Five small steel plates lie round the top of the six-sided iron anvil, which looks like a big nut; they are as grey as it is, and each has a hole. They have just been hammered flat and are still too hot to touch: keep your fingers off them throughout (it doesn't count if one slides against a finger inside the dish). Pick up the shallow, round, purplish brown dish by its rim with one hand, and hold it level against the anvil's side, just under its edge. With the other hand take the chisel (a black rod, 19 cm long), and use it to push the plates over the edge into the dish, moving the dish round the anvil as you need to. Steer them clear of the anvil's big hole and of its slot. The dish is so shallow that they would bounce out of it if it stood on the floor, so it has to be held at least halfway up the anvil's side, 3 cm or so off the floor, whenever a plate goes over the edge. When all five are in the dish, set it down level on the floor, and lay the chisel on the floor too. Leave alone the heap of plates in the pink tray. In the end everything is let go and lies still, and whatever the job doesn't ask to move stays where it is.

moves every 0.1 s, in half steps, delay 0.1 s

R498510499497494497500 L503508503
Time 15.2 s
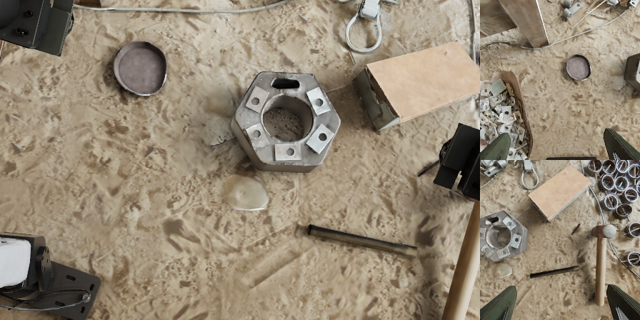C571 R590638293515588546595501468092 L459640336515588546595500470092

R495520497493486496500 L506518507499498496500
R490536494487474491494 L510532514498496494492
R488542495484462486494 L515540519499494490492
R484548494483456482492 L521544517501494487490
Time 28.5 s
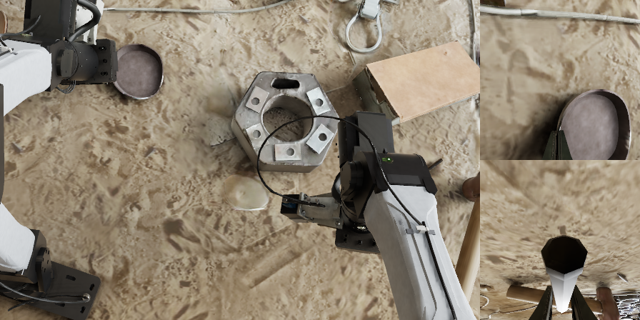C571 R572694283531595494519500598020 L473710356538583541592463490004

L494470502
L495452505
L497434511507500502497
L499420521512500499497
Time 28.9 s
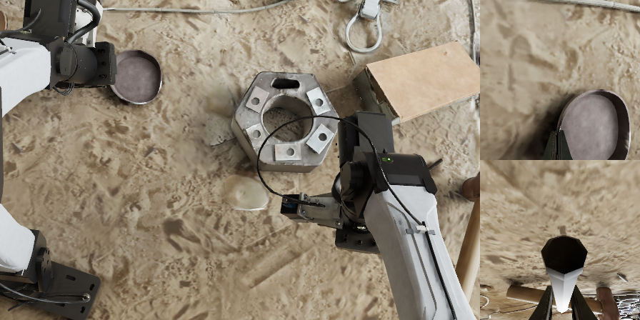C571 R572694283531595494519500598020 L472710352536587534593465493004

L502422532518500497497
L505424542522498496497
L507426548526498495497
L506428546524498496497
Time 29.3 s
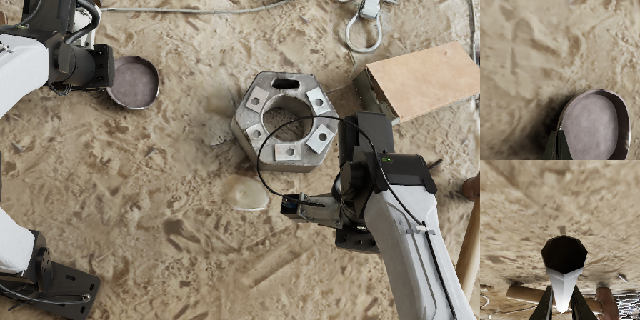C571 R572694283531595494519500598020 L471709351534589532594466493004

L507430544523498494497
L507430544523500494497
L508440537521500494497
L506462523513500494497
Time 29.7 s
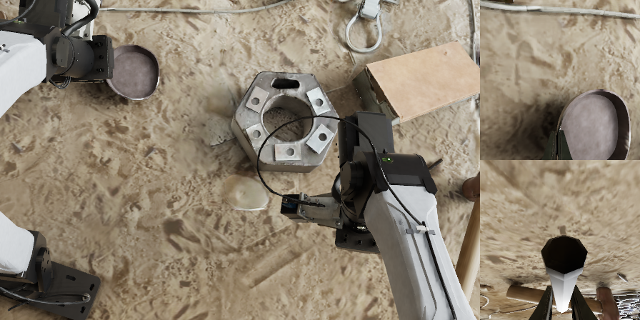C571 R572694283531595494519500598020 L472701356535585540594466490004

L504486509
hold
hold
hold
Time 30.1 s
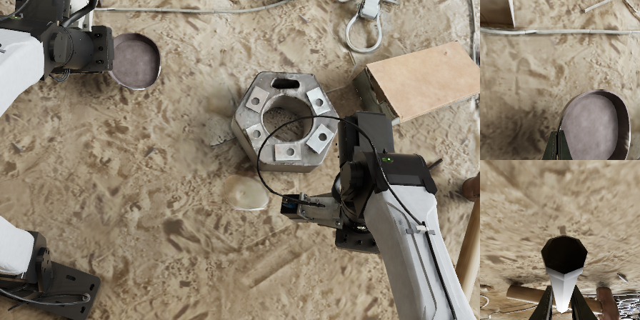C571 R572694283531595494519500598020 L472700356536584540593465490004

hold
hold
hold
hold
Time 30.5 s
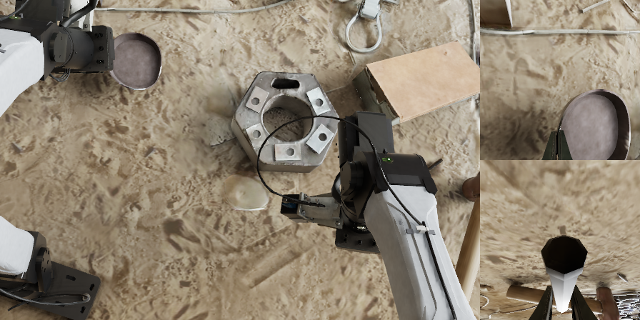C571 R572694283531595494519500598020 L473700356537584541593465489004

R490488509502500508490 L509502487
R480478518506500515490 L518502473
R466460534512500528490 L530504449
R454450543514500538490 L538512424
R460460536511498534490 L526524427491496504497
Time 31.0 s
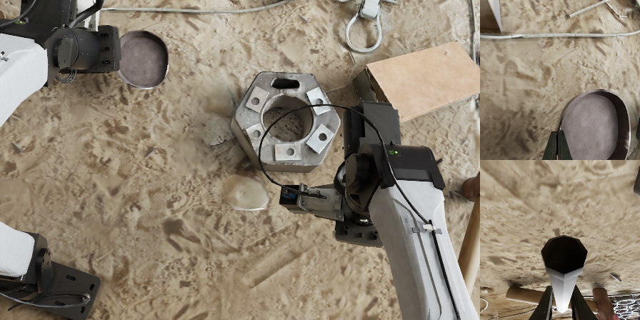C571 R569688287522598498521497598020 L478697353539581543592463486004

R456462537512496536490 L524530425489494507497
R452460536511496541490 L523532422489494507497
R459468532509496535490 L515532430489494507497
R456466537509496541490 L515530430489492507497
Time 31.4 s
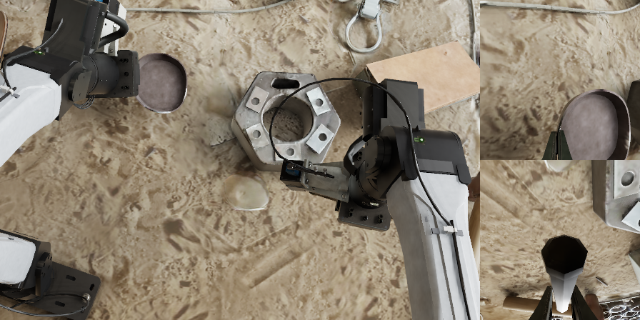C571 R564679293507599508522491597020 L485697343541582541591462485004

R452466536507494548490 L515532426490488509497
R445458543510492553490 L521534414490486511497
R438456547515492558490 L517536415489482511497
R436456548516490560490 L508536419489478511497
